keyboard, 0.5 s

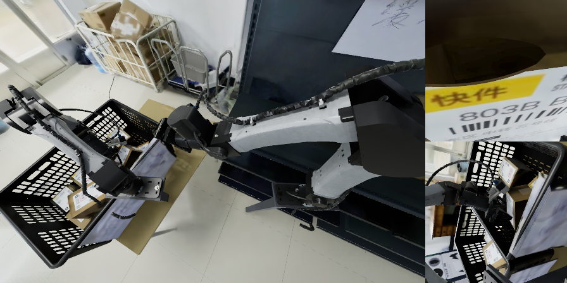R -170 404 249, -78 50 39, 55 83 4, 92. L -554 709 281, 31 91 -27, 76 -41 -51, 87. Camera 552, -3 88 48, 100 3 0

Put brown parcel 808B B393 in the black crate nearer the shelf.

L> d36 r10 w21 x1
